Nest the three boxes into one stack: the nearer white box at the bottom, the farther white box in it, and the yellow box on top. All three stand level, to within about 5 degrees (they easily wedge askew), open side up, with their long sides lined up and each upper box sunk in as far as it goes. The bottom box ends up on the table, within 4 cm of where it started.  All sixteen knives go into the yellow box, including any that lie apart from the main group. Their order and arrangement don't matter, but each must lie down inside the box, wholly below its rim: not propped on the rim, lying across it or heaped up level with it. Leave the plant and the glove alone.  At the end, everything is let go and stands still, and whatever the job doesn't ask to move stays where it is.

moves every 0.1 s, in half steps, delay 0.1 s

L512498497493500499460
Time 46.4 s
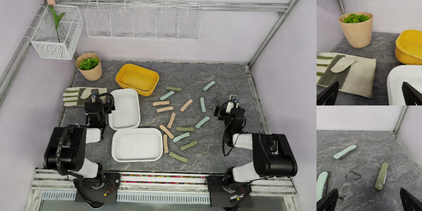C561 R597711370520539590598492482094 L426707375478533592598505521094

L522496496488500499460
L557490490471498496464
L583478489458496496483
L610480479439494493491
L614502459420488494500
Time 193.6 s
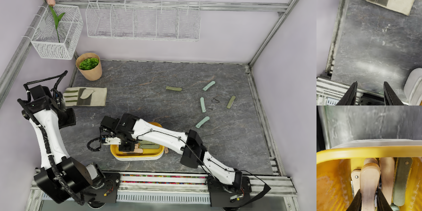C561 R467711312490599500499500600023 L404687330493597523595500530040

R487482486499496507490
R487482486499496507490
R488482488499496507490
R487480486499496507490
R487482486499496507490
R487482486499496507490
R488468488501496511517
R488452488502496514517
R504416494504508522514
R519378502505518529500
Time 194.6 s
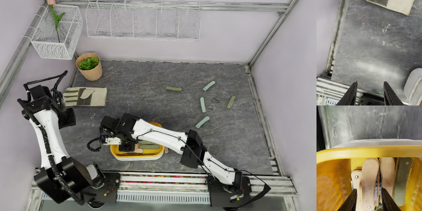C561 R468712312490599500499500600038 L404687330493597523595500530040

R559360523503548525500
R587356543501572521500
R617392560495592509500
R631430566490602498500
R637456561487606495500
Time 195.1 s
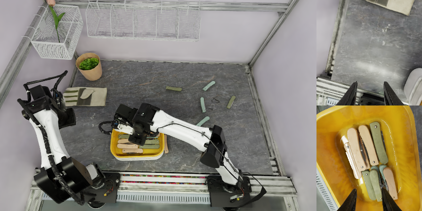C561 R485694319486599503539503592039 L404687330493597523595500530040

R640466553488606493500
R642462552492606497500
R640456553496606502500
R641460555499606503500
R639464556502606504500
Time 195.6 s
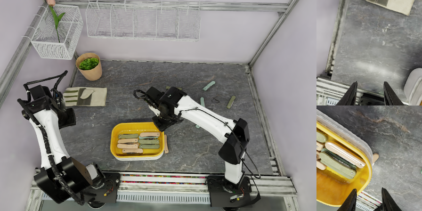C561 R515694332495600500588504547039 L404687330493597523595500530040

R634480554503606501500
R631494553503606501500
R624514552503604501500
R619528554504604500500
R613542557506604499500
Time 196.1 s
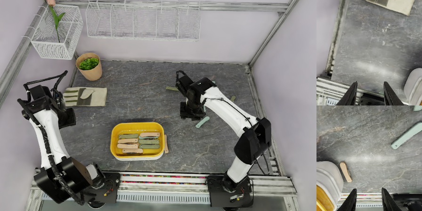C561 R544699342499600496598500479039 L404687330493597523595500530040

R608550559508604498500
R594564557511592499500
R581578554510582498500
R549584543510556498500
R526584536510536498500
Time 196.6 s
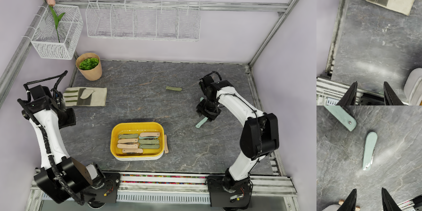C561 R564715349499600493570496429039 L404687330493597523595500530040

R507560528513518498500
R499536527515510499500
R497510526513506500500
R499500521511504499500
R500496513508502498500
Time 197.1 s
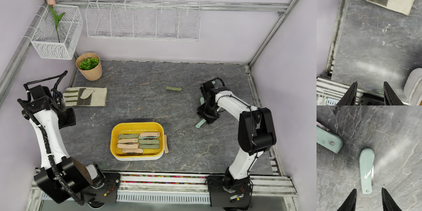C561 R565725351499600496565498424039 L404687330493597523595500530040

R500494509505502497500
R500494504
R500494504
R502494504
R502494504
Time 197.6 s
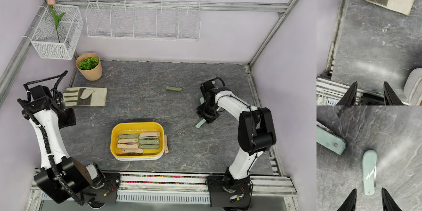C561 R565725352499600497564499423039 L404687330493597523595500530040

R502494504
R502494504
R502494504
R503494505
R503494505
R502494504
R500494504
R500494504
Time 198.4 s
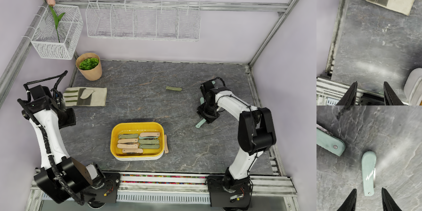C561 R565725352500600498563498423039 L404687330493597523595500530040

R500502504
R500512504
R500524504
R501538502
R501540502
R502534504
R502522508
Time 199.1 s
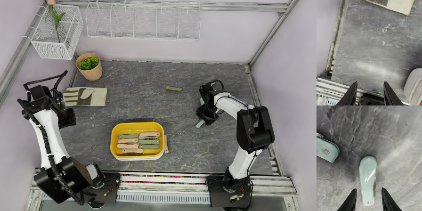C561 R566731352500600497563498423039 L404687330493597523595500530040

R500514509
R498508505
R499506503
hold
hold
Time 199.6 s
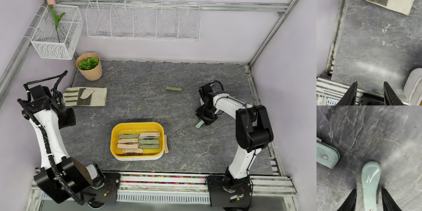C561 R565732353500600499563499423039 L404687330493597523595500530040

hold
hold
hold
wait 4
R500500500500498500468
R500500500500498500468
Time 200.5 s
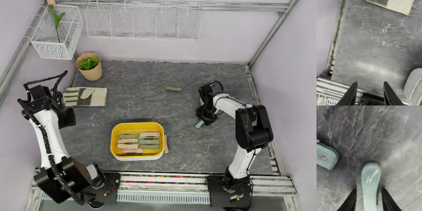C561 R565732353500600499563499423023 L404687330493597523595500530040

R500500500500498500484
R500500500500498500485
R500500500500498500485
R499486498
R499470498
R480434494503484501490
R459396488505468502490
R417370484512440506490
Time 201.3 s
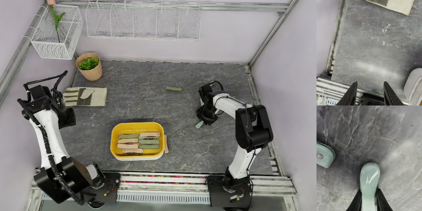C561 R564730351501600496567496426023 L404687330493597523595500530040

R384360475517416507490
R371372462515402508490
R371388453512396507490
R377396452512394506490
R377396455512394507490
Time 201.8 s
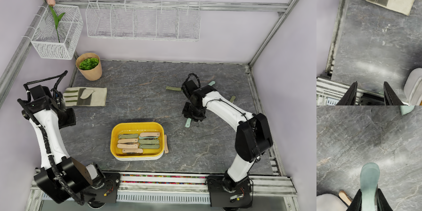C561 R539710347496600505597505476023 L404687330493597523595500530040

R372394455513392509490
R372398455513392509490
R370416451512392506490
R369430449512390506490
R368446446514390507490
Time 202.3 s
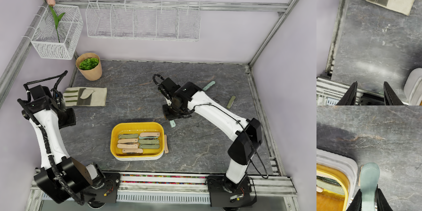C561 R512692340487598511590507543023 L404687330493597523595500530040

R365454445519390511490
R361466444521392517490
R353474446525392519490
R345486450526392521490
R337492451527392525490
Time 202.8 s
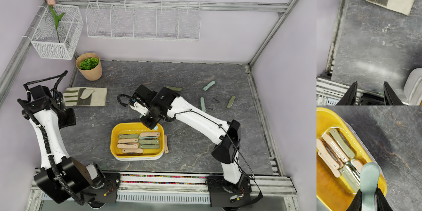C561 R486689331476597510544501590023 L404687330493597523595500530040

R359528459517404516490
R381562464508420507490
R424576474498446496490
R456578481491466491490
R478548482490480494490
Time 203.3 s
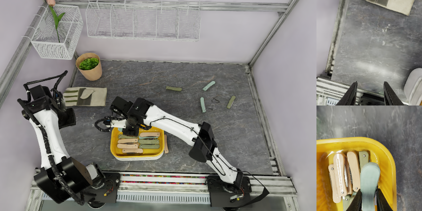C561 R467706327476597503502497600023 L404687330493597523595500530040

R487518482491488500490
R487492482494492505490
R485480483494494507490
R483480484495494509490
R483482484494494510490
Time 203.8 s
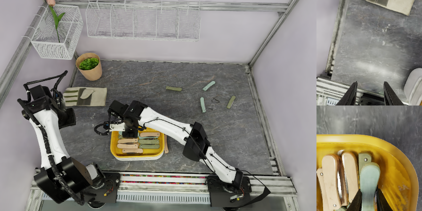C561 R467710327480598502499498600023 L404687330493597523595500530040

R485484483493494508490
R485486483493494508490
R485484483494496507490
R485486483494496507490
R486486485494496507490
R484486485494496507490
R484486485494496507490
R484486485495496509490
R486486485494496507490
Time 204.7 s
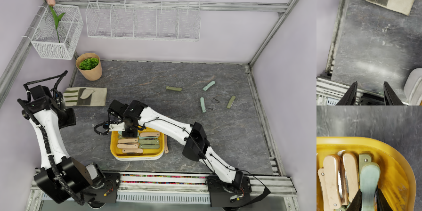C561 R467710327480598501498498600023 L404687330493597523595500530040

R486486485494496507490
R488486484494496507490
R486486485494496507490
R486472485496496511517
R486458485498496514517
R493418490500496524514
R501378497505496533500
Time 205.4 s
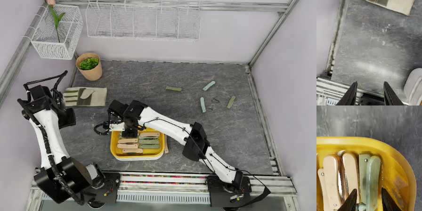C561 R467710326480598501498499600038 L404687330493597523595500530040

R533354533508498536500
R559344567509500538500
R590382601506504526500
R608428615502504514500
R611470609500502504500
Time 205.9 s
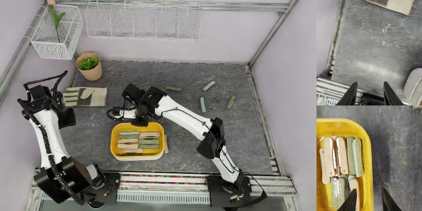C561 R482692342469595508505493600038 L404687330493597523595500530040

R611488593496496502500
R604492592501494506500
R597494596503494512500
R589506604508496516500
R577508612513496523500
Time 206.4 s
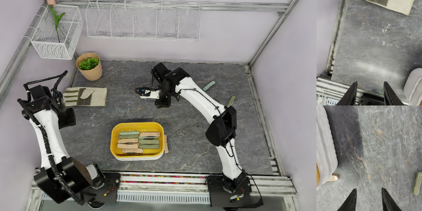C561 R508698365475597508511495599038 L404687330493597523595500530040

R569516618516494524500
R565522622516494525500
R563534627516494524500
R562546630516494524500
R543552623515494522500
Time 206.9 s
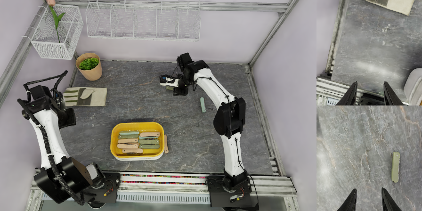C561 R529709390470594515516490598038 L404687330493597523595500530040

R525552614514494520500
R491548584509492518500
R467548556503490516500
R457532525500490513500
R458516509500492513500
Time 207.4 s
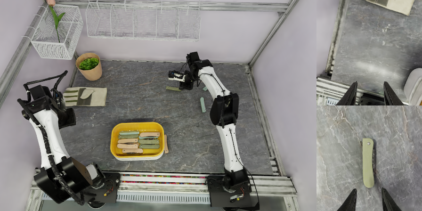C561 R535724408467592519518487597038 L404687330493597523595500530040

R463496497499494512500
R465482497502494513500
R467482496502494513500
R470482497500494513500
R470484497500494513500
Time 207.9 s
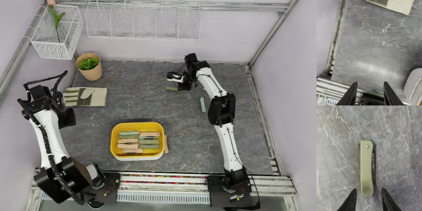C561 R534726407467593518517487598038 L404687330493597523595500530040

R470482497500494513500
R471484496501494511500
R471486496501494511500
R471486496501494511500
R473486495499494512500
R473486495499494512500
R473486495499494512500
R473486495501494511500
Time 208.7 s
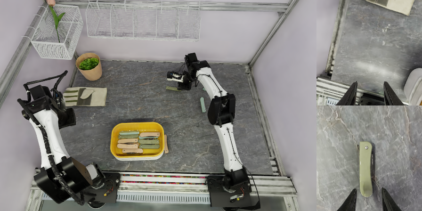C561 R534725408466592518517487598038 L404687330493597523595500530040

R473486495501494511500
R476488496500496509500
R478490495500496509500
R480490494500496509500
R480488494499496507500
R480490496499496507500
R480490496499496507500
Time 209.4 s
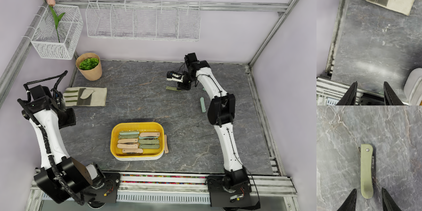C561 R533725408465592518517487598038 L404687330493597523595500530040

R480490496499496507500
R481492493499496507500
R481492493499496507500
R480492494499496507500
R481492493499496507500
R481492493499496507500
R481492493499496507500
R481492493499496507500
R481494493499496507500
R474500492499496507500
R467508491499496507500
R461522492499496507500
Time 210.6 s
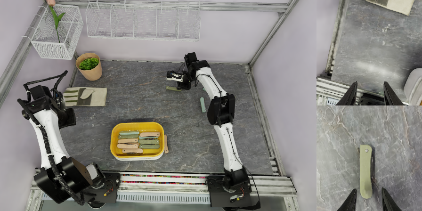C561 R532725408465592518516487598038 L404687330493597523595500530040

R456532496499496507500
R459534502499498507500
R465534506499500507500
R473522508501502506500
R477502511504502509500
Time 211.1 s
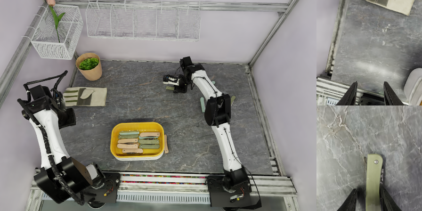C561 R528732406465592515514489598038 L404687330493597523595500530040

R500500500500500500500
R500500500
R500502496
hold
hold
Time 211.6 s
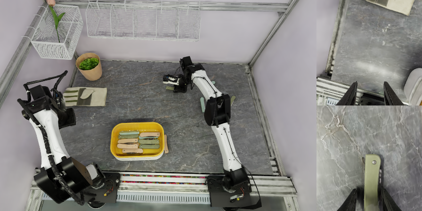C561 R528732407465592516515489598038 L404687330493597523595500530040

hold
R497502499501500502468
R497504499501500502468
R501490497501500502484
R506478493503500501485
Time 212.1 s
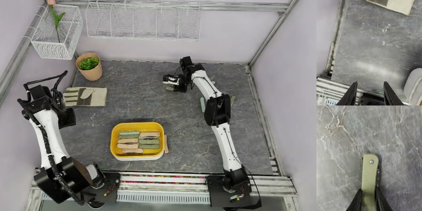C561 R528732407465592516515489598023 L404687330493597523595500530040

R497442475504498503485
R491408458506498504490
R463380427504496505490
R432354408508492507490
R405346394509492509490
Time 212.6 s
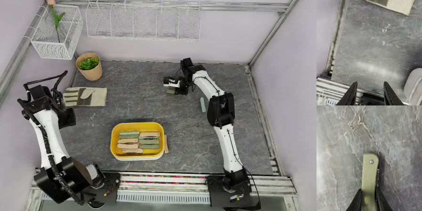C561 R526725396466593511513492599023 L404687330493597523595500530040

R397356385506492508490
R406374381501494506490
R417392378495498504490
R425398374493500503490
R426398372491500504490
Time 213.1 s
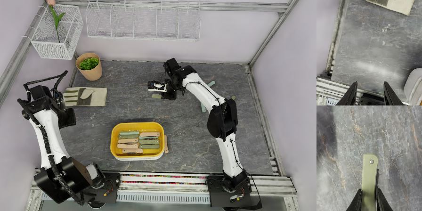C561 R505705373464593508503493600023 L404687330493597523595500530040

R422402369493500503490
R415406368494500505490
R408416371496500506490
R403426371498502510490
R402440374498502510490
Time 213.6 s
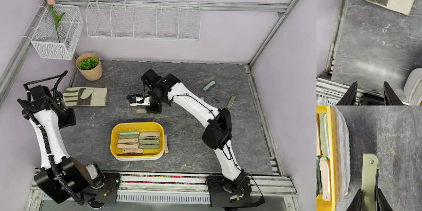C561 R485697346466594499496500600023 L404687330493597523595500530040

R401452376498502510490
R413484400501504511490
R425526421501506511490
R453564458499508507490
R470570488502510508490
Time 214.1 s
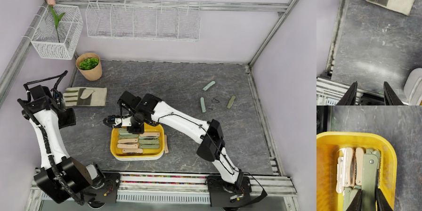C561 R470702323467594494492503600023 L404687330493597523595500530040

R474538510504508514490
R474512515506506517490
R474490515506504517490
R481484511505504515490
R486480509503504512490
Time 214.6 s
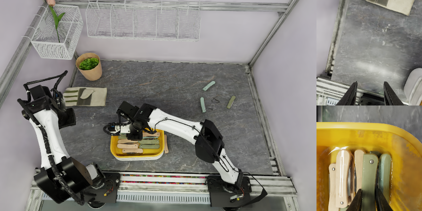C561 R468710323465594496494502600023 L404687330493597523595500530040

R490482507502504510490
R492480506502504510490
R492480506502504510490
R492480506502504510490
R494480505502502508490
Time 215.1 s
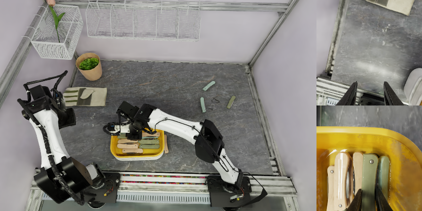C561 R468710324465594496495502600023 L404687330493597523595500530040

R494480505503502507490
R494480505503502507490
R494480505502502508490
R494480505502502508490
R494480505502502508490
R494464505502502508517
R494450505502502508517
R511412515502510508514
R529382524501518506500
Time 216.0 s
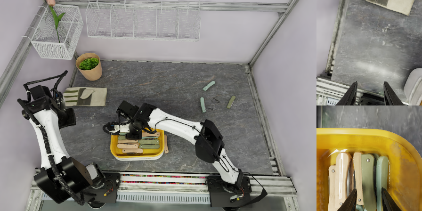C561 R468707324464593497495502600039 L404687330493597523595500530040

R581386545498538501500
R629392567495556498500
R667412585493570494500
R680430589492576493500
R675452583492576493500
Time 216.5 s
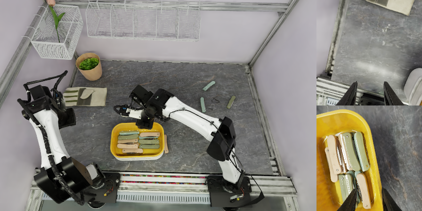C561 R490693337468595504527505596039 L404687330493597523595500530040

R669470577491574491500
R668478573491574491500
R667476576494574492500
R668482573496574491500
R666488574496574491500
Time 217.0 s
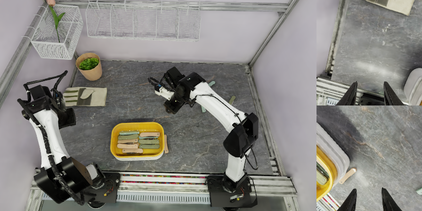C561 R523692355480598509569507572039 L404687330493597523595500530040

R660512570496574491500
R654532568496574491500
R645560568495572489500
R637578574495572489500
R615600574495564489500
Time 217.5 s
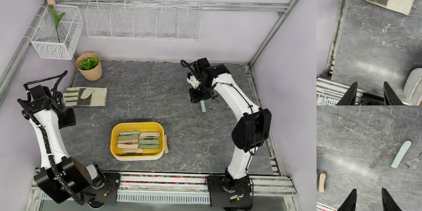C561 R554700369492599509595504531039 L404687330493597523595500530040

R598614566496556491500
R563604550501538493500
R539592539506526495500
R516562530510514498500
R506540526511508499500
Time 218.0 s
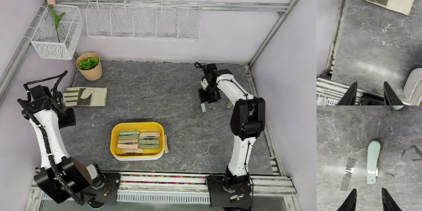C561 R568721377500600505600500508039 L404687330493597523595500530040

R506518522511506499500
R505508515509506500500
R506504508506504499500
R506504504504504500500
R507502501
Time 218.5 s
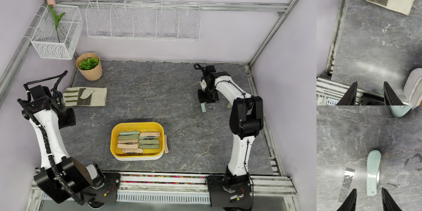C561 R567723379499600508600500507039 L404687330493597523595500530040

R507502501
R505500502
R505500502
R505500502
R505500502
R505500502
R504498500
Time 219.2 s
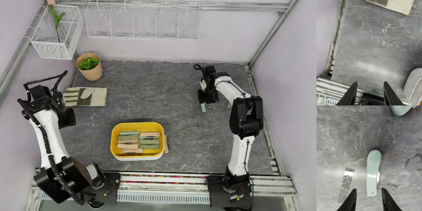C561 R568724379499600508600500507039 L404687330493597523595500530040

R503496501
R504494503
R504492503
R504492503
R503492501
R507500501502504499500
R510508502
R511522504
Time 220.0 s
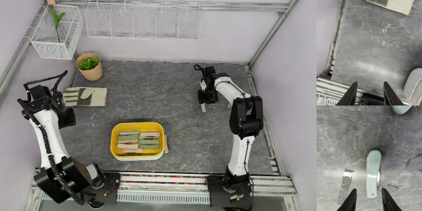C561 R568725379499600508600500506039 L404687330493597523595500530040

R512532506502504499500
R510534506
R507536506
R505528506
R505520506
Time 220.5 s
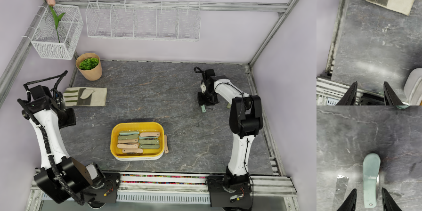C561 R569731379499600508600500505039 L404687330493597523595500530040

R505510506
R504508503
R504506500
R506506499
R505506497
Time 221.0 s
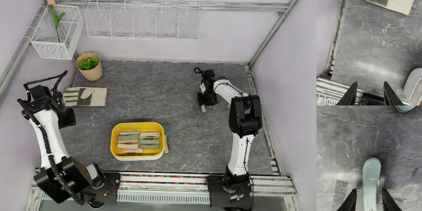C561 R569731380499600509600500504039 L404687330493597523595500530040

R505506497
R506506499
R506506499
R506506499
R506506499
R505506497
R506506499
R504506498
R504506498
R504506498
R504504498
R504504498
R504504498
R504504498499502498468
R504504498499502498468
R504504498499502498484
R503506496497500499489
R503506496497500499489
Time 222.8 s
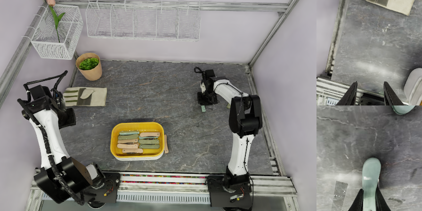C561 R569731380499599510600500504019 L404687330493597523595500530040

R503506496497500499489
R503492496
R502480495
R488444484497492499490
R474408473497482499490
R441378455502462499490
R410354441507442501490
R382348425508426503490
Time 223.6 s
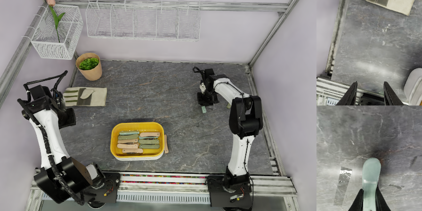C561 R564723374500600506599499515019 L404687330493597523595500530040

R376358415506418504490
R382372410504418503490
R386380406501418502490
R387382403501418502490
R385380402500418504490
